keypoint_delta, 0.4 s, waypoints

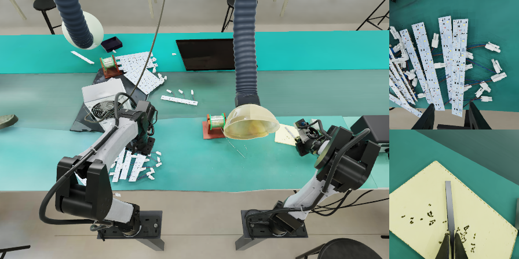R 452 822 501, -11 67 73, 90 -26 36, 5. L -223 736 399, -21 97 12, 95 23 -21, 37. Camera 842, -1 83 56, 100 1 0

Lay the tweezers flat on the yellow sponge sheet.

R503497501505498504496500500 L500499500505502500496499503
